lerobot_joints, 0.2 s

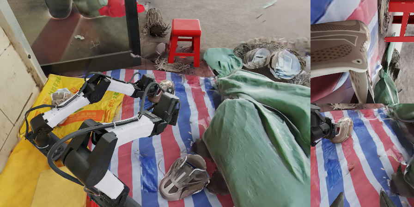R joints -2 79 46 -5 -17 -12, 395 -192 309, 76 28 -59, 34 -94 -2, 41. L joints -16 168 127 10 -17 -100, 690 80 95, 87 5 -49, 49 4 87, 6. Camera -107 -495 969, 55 41 -72, 60 -80 0
{"right_j1.pos": -2.0, "right_j2.pos": 79.5, "right_j3.pos": 46.3, "right_j4.pos": -5.4, "right_j5.pos": -17.5, "right_j6.pos": -12.3, "right_grip.pos": 45, "left_j1.pos": -16.1, "left_j2.pos": 168.1, "left_j3.pos": 126.7, "left_j4.pos": 10.3, "left_j5.pos": -16.8, "left_j6.pos": -100.4, "left_grip.pos": 6}

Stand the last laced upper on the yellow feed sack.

{"right_j1.pos": -2.0, "right_j2.pos": 79.5, "right_j3.pos": 46.3, "right_j4.pos": -5.4, "right_j5.pos": -17.5, "right_j6.pos": -12.3, "right_grip.pos": 45, "left_j1.pos": -15.2, "left_j2.pos": 155.3, "left_j3.pos": 112.5, "left_j4.pos": 11.2, "left_j5.pos": -16.4, "left_j6.pos": -99.8, "left_grip.pos": 0}
